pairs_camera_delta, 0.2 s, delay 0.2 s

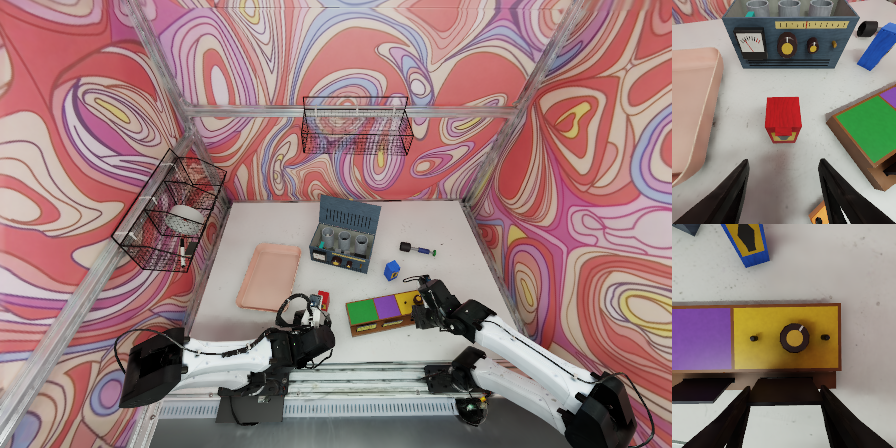R 283 288 824, -7 26 96, 98 -14 11, 63. L -59 291 815, 20 -24 95, 97 20 -15, 63. Camera 886, 0 -64 -77

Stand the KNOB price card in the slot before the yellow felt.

R: position x=+2 y=+5 z=+1 rotation rx=-0.2 ry=+0.1 rz=+0.3 grip=-15 | L: position x=+0 y=+0 z=+0 rotation rx=+0.0 ry=+0.1 rz=-0.1 grip=+1
